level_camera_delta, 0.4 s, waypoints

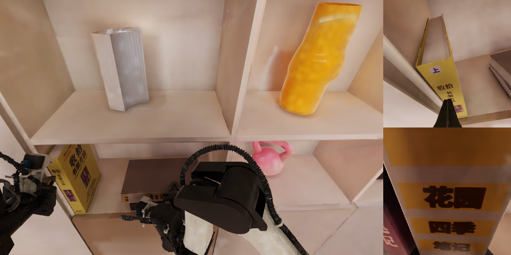R -40 571 409, -6 18 98, 0 -98 18, 43. L -364 441 340, -5 33 94, 97 23 -3, 0. Camera 663, 2 60 80, 100 -3 0

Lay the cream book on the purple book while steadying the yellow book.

R508506501500503496457 L499491503503500501500
